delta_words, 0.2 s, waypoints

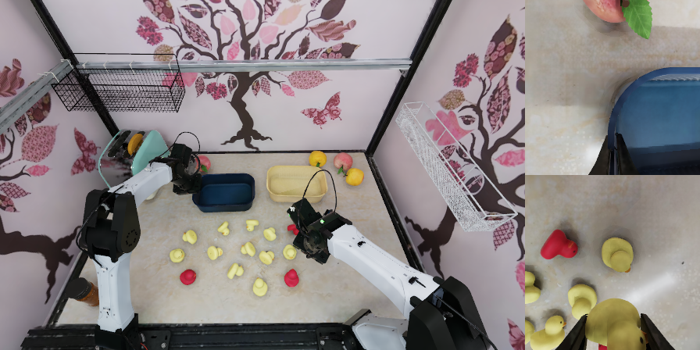R 149 707 302, 8 96 26, 84 8 -54, 50. L -268 745 560, 10 93 34, 99 -12 4, 6. Camera 796, 0 76 65, 100 0 0

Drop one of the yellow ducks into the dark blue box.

R left 54 up 26 away 47 tipaway 9 ccw 17 tipright 1 close 6 L right 0 tipaway 1 close 6
